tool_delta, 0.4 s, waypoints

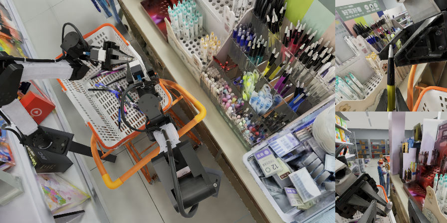R -198 659 382, -32 -17 93, 94 2 33, 42. L -229 697 413, 96 -5 -27, -22 45 -87, 9. Camera 907, -13 95 30, 99 14 0

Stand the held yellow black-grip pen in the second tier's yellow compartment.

R506493508502502499501 L506499500500501501491
